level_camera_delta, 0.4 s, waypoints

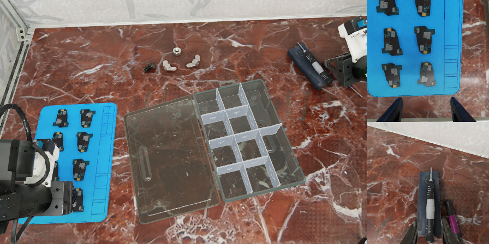R 349 632 490, -32 63 71, 91 2 41, 27. L -304 633 155, 2 95 30, 100 -3 1, 59. Camera 726, -5 89 46, 100 6 0

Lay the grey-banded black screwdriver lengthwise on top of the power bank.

R501483493500500500501 L500500500500500500501
